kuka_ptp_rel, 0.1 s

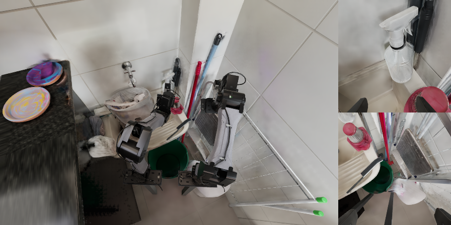R joints -13 76 99 -85 -5 -11, 270 -195 320, 47 0 -89, -1 -100 0, 92. L joints -22 92 51 16 -22 -4, 454 42 178, 92 4 -40, -1 -99 -12, 57. Camera -150 3 939, 53 1 -85, 3 -100 0

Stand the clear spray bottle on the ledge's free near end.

L: PTP_REL {A1 0.08, A2 3.19, A3 -0.17, A4 5.49, A5 -0.19, A6 0.20}
L: GRIP(55.6)
